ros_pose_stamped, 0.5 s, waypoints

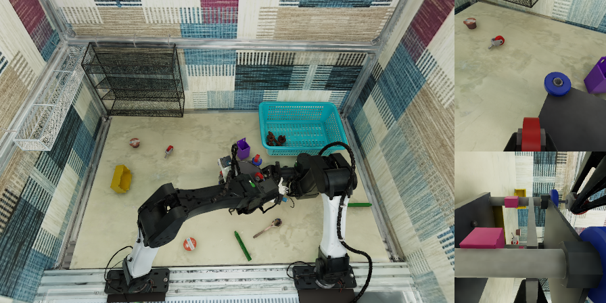R 345 -99 81, -2 100 0, 1 0 100, 6. L 297 22 155, 77 37 -52, 43 -90 0, 19. Camera -168 33 982, 57 -3 -82, -2 -100 1
right_pose: {position: {x: 0.3449, y: -0.0991, z: 0.0814}, orientation: {x: 0.005, y: -0.708, z: -0.706, w: 0.012}}
right_gripper: {position: 0.0056}
left_pose: {position: {x: 0.2966, y: 0.0217, z: 0.1554}, orientation: {x: -0.851, y: -0.194, z: -0.477, w: 0.107}}
left_gripper: {position: 0.0194}

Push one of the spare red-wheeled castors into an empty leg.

right_gripper: {position: 0.0000}
left_pose: {position: {x: 0.2974, y: 0.0219, z: 0.1363}, orientation: {x: -0.851, y: -0.191, z: -0.476, w: 0.109}}
left_gripper: {position: 0.0000}
